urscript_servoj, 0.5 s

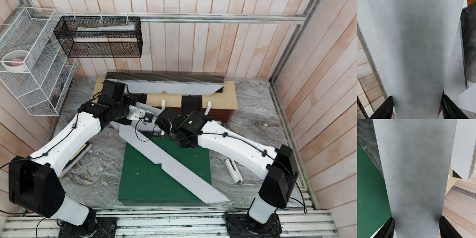R joints 54 98 89 -67 40 -21, 300 -88 210, 62 -24 -74, 69 -29 67, 59. L joints -20 89 74 -33 1 91, 403 153 203, 63 -24 -74, -69 28 -67, 59. Camera -123 -11 898, 56 -2 -83, -2 -100 1
servoj([0.9389, 1.7022, 1.5456, -1.1634, 0.7036, -0.3603]) # right
rq_move(91) # right
servoj([-0.3457, 1.5505, 1.2925, -0.5782, 0.0207, 1.5895]) # left
rq_move(90) # left

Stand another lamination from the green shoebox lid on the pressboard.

servoj([0.6950, 1.7153, 1.1838, 0.0805, 0.7447, -1.3480]) # right
rq_move(120) # right
servoj([-0.3421, 1.6279, 1.0629, 0.3186, -0.2239, 1.4920]) # left
rq_move(118) # left
